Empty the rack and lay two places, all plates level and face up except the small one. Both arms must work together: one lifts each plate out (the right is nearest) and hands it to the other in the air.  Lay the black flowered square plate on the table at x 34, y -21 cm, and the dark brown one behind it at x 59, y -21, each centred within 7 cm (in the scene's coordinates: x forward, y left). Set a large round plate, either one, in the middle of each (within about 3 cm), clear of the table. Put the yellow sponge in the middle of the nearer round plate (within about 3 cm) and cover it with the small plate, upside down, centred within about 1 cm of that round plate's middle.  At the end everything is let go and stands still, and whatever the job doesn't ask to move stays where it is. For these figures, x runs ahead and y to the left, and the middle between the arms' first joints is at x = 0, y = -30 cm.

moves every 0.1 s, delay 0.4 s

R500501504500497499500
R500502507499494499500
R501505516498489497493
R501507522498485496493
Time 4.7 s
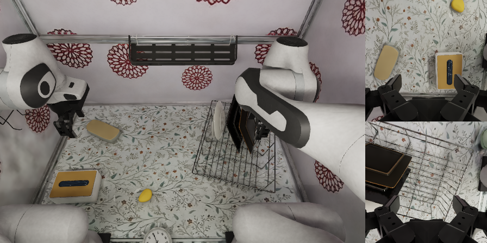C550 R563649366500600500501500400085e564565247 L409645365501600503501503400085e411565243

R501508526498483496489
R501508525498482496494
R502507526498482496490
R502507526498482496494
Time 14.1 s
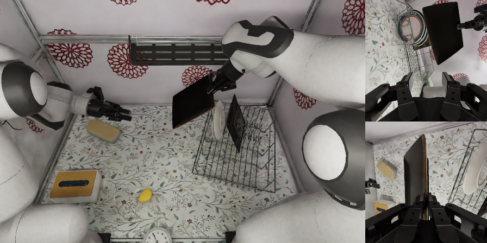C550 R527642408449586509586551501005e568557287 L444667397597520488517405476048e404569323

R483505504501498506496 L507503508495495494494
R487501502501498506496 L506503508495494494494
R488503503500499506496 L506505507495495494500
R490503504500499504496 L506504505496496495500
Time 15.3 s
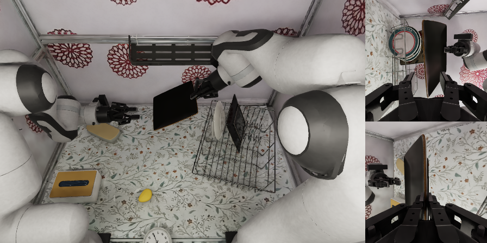C550 R510653410433574506574567506005e563558298 L451671404600499505500400496042e403575331

hold
hold
hold
hold
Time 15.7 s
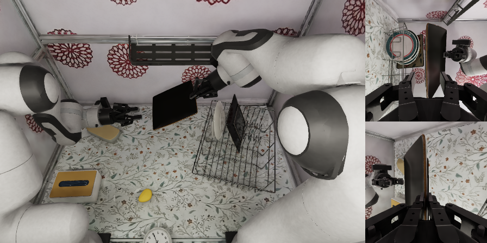C550 R510652410432573506573567507005e563558298 L452672405599495509496400499042e403576333

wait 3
L506500499500499499500
L512500498
L521501498501498499500
L524500499501497500500
L521499499
L515499499501499501489
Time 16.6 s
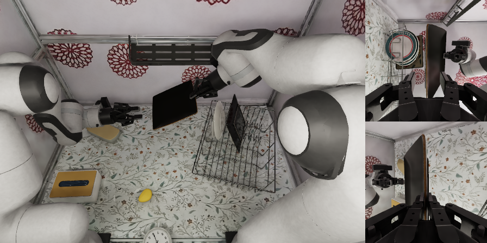C550 R510652410432573506573568507005e563558298 L453672405599495510495400500042e403576333

L511498500501499500489
L510499500500499500491
L510499499
L508499500
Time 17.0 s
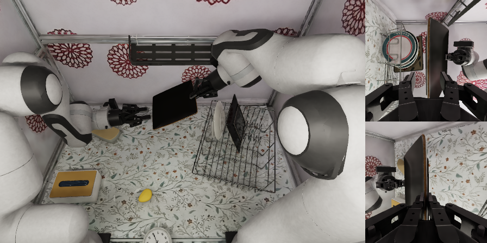C550 R510652410432573506573568507005e563558298 L463672405599494513494400499041e406575332

L505499500
L506500500500500500484
L506499500500500500484
L506500500500500500486
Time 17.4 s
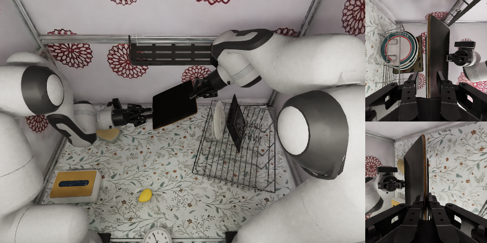C550 R510652410432573506573568507005e563558298 L467672405599494513494400499031e408575332

L504500500500500500481
L502500500500500500486
L500500500500500500489
hold
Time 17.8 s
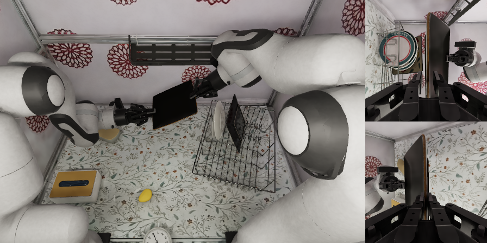C550 R510652410432573506573568507005e563558298 L469672405599494513494400499017e408575332

hold
hold
hold
hold
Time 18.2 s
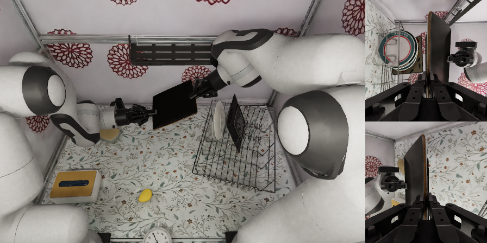C550 R510652410432573506573568507005e563558298 L470672405599494513494400499004e409575332

R500500500500500501514
hold
R501499500500500500516
R502501499500499499507 L501498500
R507496498500500499513 L495498500
R512491498500500499510 L489499499
R521486496500501496508 L482503501500500502496
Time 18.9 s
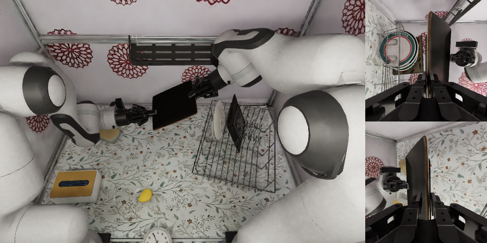C550 R510651411431572507572569506017e563558298 L470672405599494513494400499004e409575332

R526486493500502493500 L481507503500501504496
R527492490501503487500 L486512508499502507496
R527498487502505483500 L491515512499502508496
R526502487502506480500 L494517514499501509496
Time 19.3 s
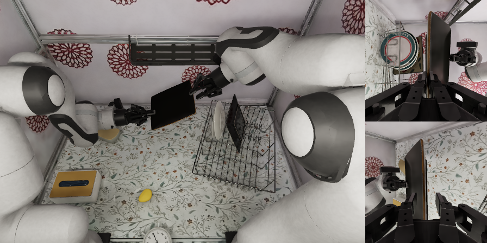C550 R513648410432573507573568506032e564557295 L467672405599495513495400499004e408575332

R526503487502506481500 L494516513499502509496
R528502488502506481500 L492516513499502509496
R528502488502506481500 L492516515499502508496
R526502488502506480500 L492517514499501509496
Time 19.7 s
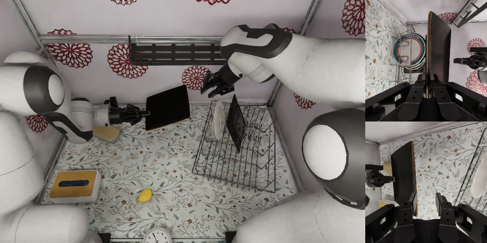C550 R523645407445583511583555503032e568557287 L461677408599503512504400499004e407576333

R526502490502506480500 L493517513498502509496
R521507497501506480500 L493516514498502509496
R517511504499505481500 L492516515499502509496
R511517512497505481500 L492518515499501509496
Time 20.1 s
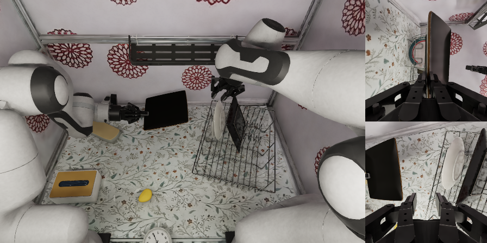C550 R536645402474595517596527495032e569557277 L458685414598518509518402500004e408578336

R508519518496506481500 L493516513499501509496
R506519520496506481500 L493515514499502509496
R506518519496505481500 L492516515499502509496
R507516518497505482500 L492515514499502508496
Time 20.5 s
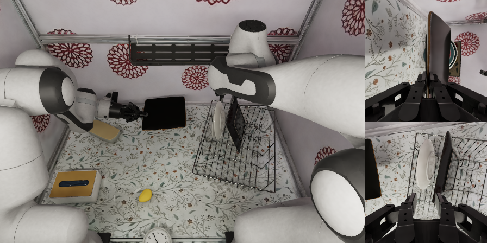C550 R543647400499598519599503488032e566557274 L455691419595530507530405501004e409581338

R505514516497504485500 L493514512499501507496
R503511512498503489500 L495510509499501506496
R503508509498503491500 L496507508500500505496
R502507507498502492500 L497506506500500504496
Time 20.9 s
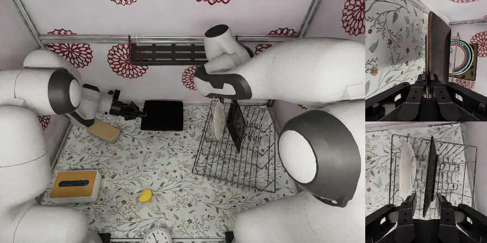C550 R547655407527595512595475480032e560557290 L452698425590543504542409501004e411584341

R500507507498501493500 L497505505500500503496
R500507507499501494500 L497505505499501502496
R502506505499501495500 L497504506499500502496
R500504503499500497500 L498503504
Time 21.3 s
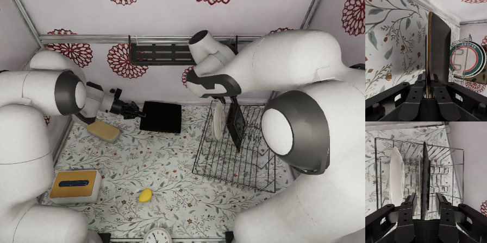C550 R549660412546589506587457475032e557559303 L450703429586551502551414501004e413587344

R500504504499500496500 L499502503500500502496
R500505505499501495500 L498503504500500503496
R499505504499501496500 L498503504
R499503502 L499501503
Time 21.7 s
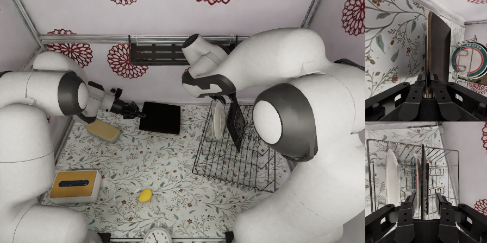C550 R550662414552585503583450474032e556561309 L449705430584554501554416501004e413588345

R500500500
L499499501
R500502499
R500502500
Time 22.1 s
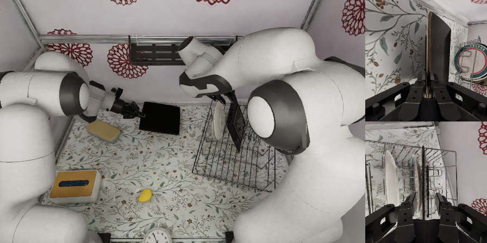C550 R550664416557582501579446473032e554563313 L448706431583556501556417501004e414589345

hold
hold
hold
hold
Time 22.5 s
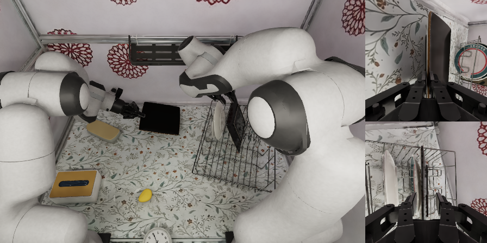C550 R550663416557582501579445473032e554563313 L448707431583556501556417502004e414589345

hold
R502504499 L501502501
R504507498 L501505501
R509514496 L500512501
R512519495499500501500 L500517501499499501496
R512518495 L500517502
R511513496 L501513503
R510503497500500498500 L501508502500499501514
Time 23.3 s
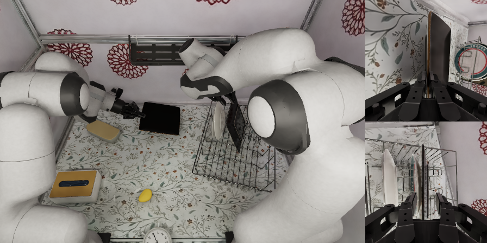C550 R551665415557582501579445474032e554563313 L448707431583556501556417502004e414589346

R512498496499500496500 L499507501500499502500
R512498496499500495500 L498509500501500504512
R511500495499501495500 L498510499501501505500
R505502497499501497481 L495510498501501506508
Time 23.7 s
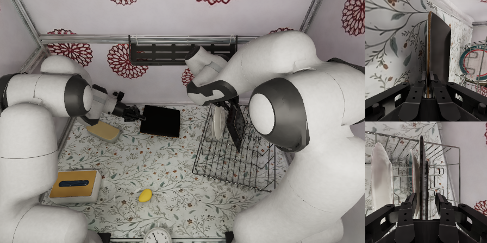C550 R556672413557582500580445475032e556563313 L448713432582557501557418503005e414593348

R500503500499500498481 L492509498500501506509
R497502502500500499471 L485506498500501506507
R497501501500500499481 L481503498500501506500
R499499501500501500490 L487502499500500504500
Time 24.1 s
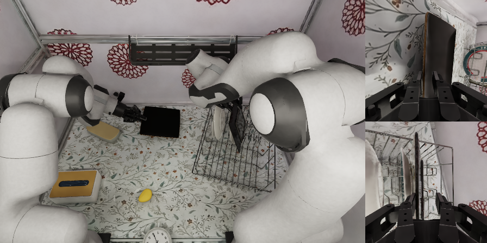C550 R560672412561579500577441475032e556563313 L448715432581559501559419502017e414593348

R497500501500501500495 L492498498
R497500501500501500495 L493497497
R498500500500500500495 L490495498500500503500
L491496497
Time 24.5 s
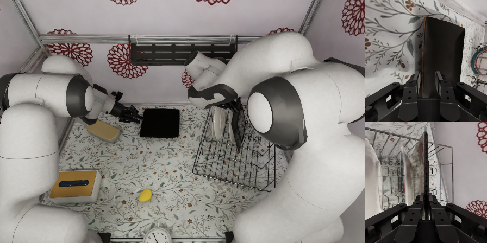C550 R560673412563578499575439476006e555563315 L442716432576565501565424501026e415592348

R498500500 L495500497
L497500498
L496499499
L496496498
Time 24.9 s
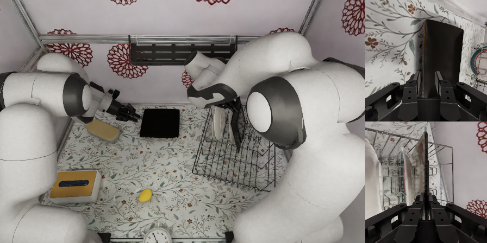C550 R560673412563578499575439476006e555564315 L439713432575566501566425502026e414590346

L496497498
L497501497
L498503498
L498505498
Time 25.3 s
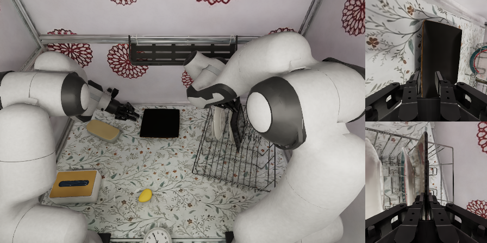C550 R559673412563578499575439476006e555564315 L438711432575566501566425502026e414589345

L498504499
L499504499
L499504499
L499504499
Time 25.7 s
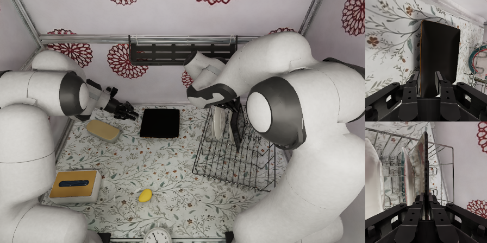C550 R559673412563578499575439476006e555564315 L438709432575566501566425502026e413588345

L499503499
hold
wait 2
R500497500
R500493500
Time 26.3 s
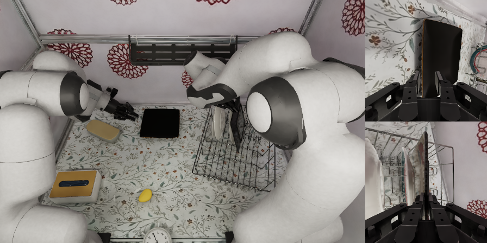C550 R559673412563578499575439476006e555563315 L437710431574567501567426502026e414588345

R501482500
R502472500
R502462500
R502460499
R503470499
R507470498500500502495
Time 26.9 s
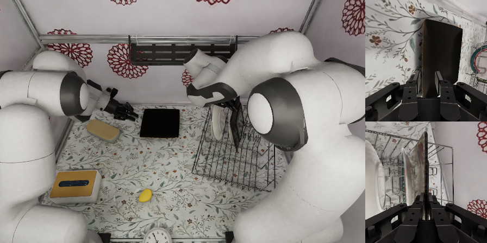C550 R559672412562579499576440475005e555563314 L437710431574567501567426502026e414588345

R509467498501499505495
R511461498501498505495
R513462496502498507495
R513468495502498509495
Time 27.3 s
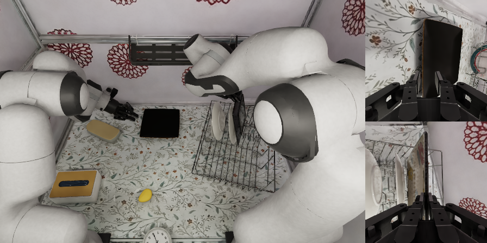C550 R558657412561579499577441475005e556560307 L437710431574567501567426502026e414588345

R516466496503497511495
R512477496501498506495
R508479496501498507495
R508476497502498510495
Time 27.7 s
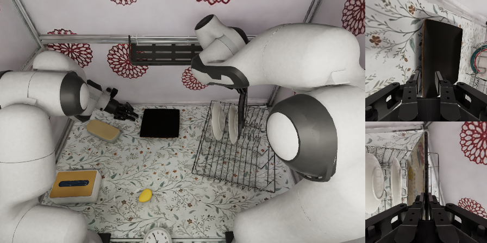C550 R561644412552586503583451475005e559558298 L437710431574567501567426502026e414588345

R512468497503497511495
R506473493503496513495
R491489494502496516495
R483499496503495518495 L502497498500500498500
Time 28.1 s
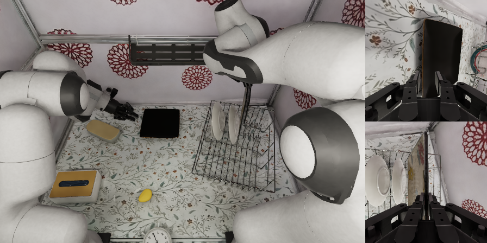C550 R565636410541591506589461476005e561557290 L437710431574567501567426502026e414588345

R482501494503495517495 L503494496500500496500
R478504493503495518495 L506484490501499489500
R477504494503494518495 L508476485501498485500
R477504496504494518495 L510471480501498482505
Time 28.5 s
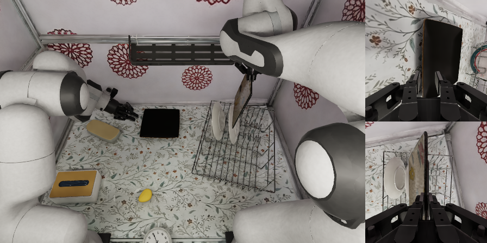C550 R564626409516598514597487479005e564556281 L437710431574567501567426502026e413588344

R475506496503495518495 L512471479502498481505
R471511499502495517495 L512473481502498482506
R469513502501494515495 L509477483501498484500
R475511504501495512495 L507481488501499488500
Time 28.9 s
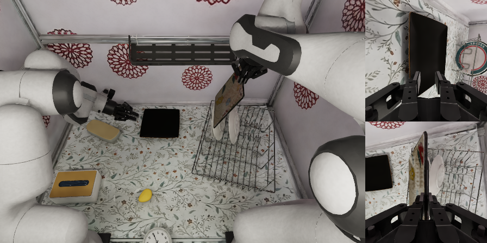C550 R554628407488598518598514486005e567557276 L440704426584554502554416502027e410586343

R475511504501496511495 L508482489501499489500
R473512504501496511495 L508481488501498489500
R468515504501495512495 L508479487501498487500
R480509504500496507495 L504487492500499492500
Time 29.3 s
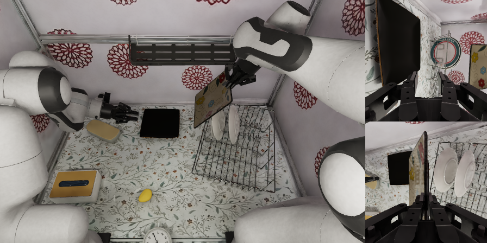C550 R542634406464591519592538493005e569557276 L444693419595532505532405501033e405583340

R482507505500497508495 L504487492501499492500
R476507504501496511495 L507483491501499490500
R467513504501494513495 L508480486501499487500
R479511503500496507495 L504488491501499492500
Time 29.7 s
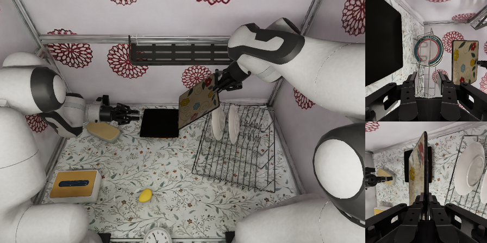C550 R531641407450585517586551497005e569557281 L447687414598516507516401501033e403581338

R485504504500497506495 L503489494500499494506
R485500503501497507495 L504488495500499494506
R482504502500497507495 L504488493500499493505
R485506502500497505495 L502491495501499495500
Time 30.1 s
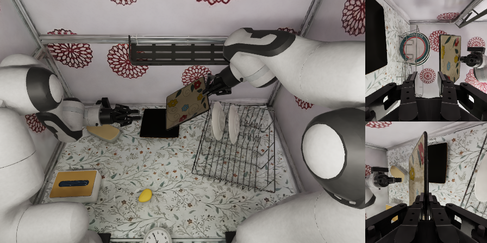C550 R521647409438577514578562501005e568557288 L449681410600502508502400500033e401581338

R488500503501497505495 L502492496501499496500
R491497502501498505495 L502493497500499496500
R493498501500498503495 L502495497
R493499500500498503495 L501495498500500497500
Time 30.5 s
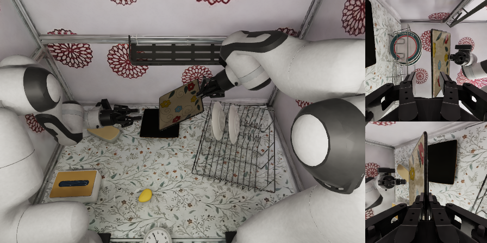C550 R516649409432572513573568503005e566557292 L451677408599495509495400500040e400581337

R492499501500498503495 L502494498
R492499501500498504495 L502494498501500497500
R492499501500498503495 L502495498500499497500
R494497501501498503495 L500496499
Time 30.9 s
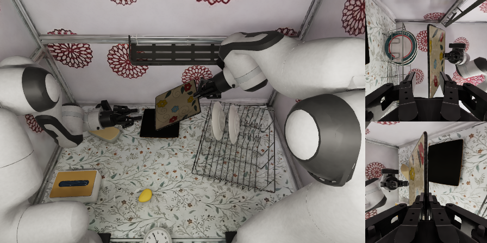C550 R513651410429569512570571504005e564557295 L452675406599490510490401500040e400581337

R497495501
R498495500 L500498501
R498495499 L501498500
R498495499 L501498500
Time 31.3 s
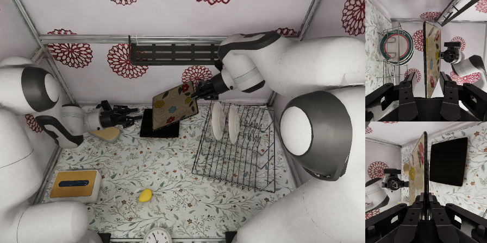C550 R511653410426567511568574505005e564558297 L452674405599487510487401499040e400581337

R499496500
hold
hold
hold
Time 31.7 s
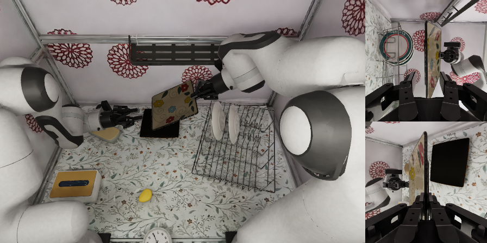C550 R510653410426566511567574506005e563558297 L452674405599486510486401499040e399581337

hold
hold
L505499500
L511499501
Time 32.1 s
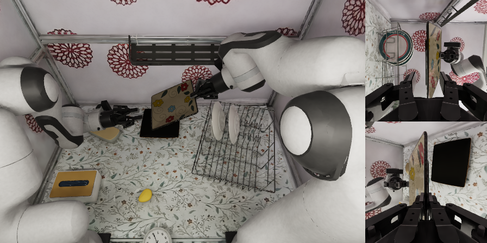C550 R510652410425566511566575506005e564558297 L452673405599486510486401499040e400581337

L521498502
L524498502
L521498502500499501500
L514499502500499501490
L511499501500499501490
L511499501500500500492
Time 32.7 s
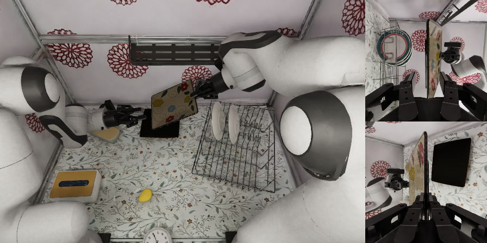C550 R510652410425566511566575506005e564558297 L458672405598486510486401499040e401580337

L510499501
L507500502
L505500502
L506500502500500501483
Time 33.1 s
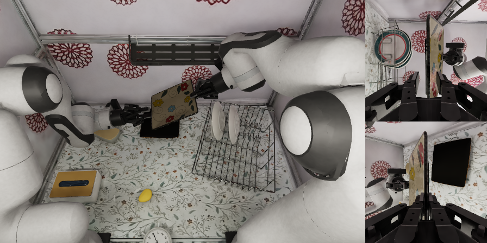C550 R510652410425566511566575506005e564558297 L464672406599486511487401499030e403579336

L508500501500500501483
L506500501500500500486
L502500500500500500482
L500501501500499500488
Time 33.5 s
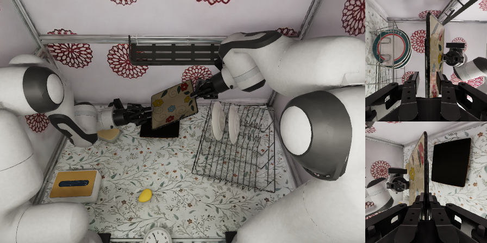C550 R510652410425566511566575506005e564558297 L467671406598486511486401499028e405579336

L500501501500500500490
L500500500500500500495
L500500501500500500495
L500500500500500500495
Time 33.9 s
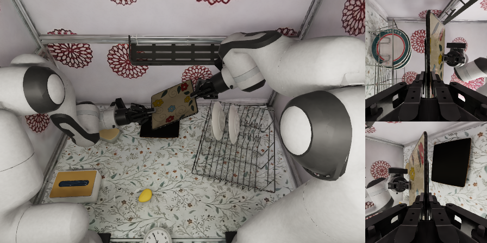C550 R510652410425566511566575506006e564558297 L469671406599487511487401499008e405578336

L500500500
L500500500
R500500500500500500514
hold
R500499500500500500515
R501502499500500499506
R507498498500500499512 L495498499
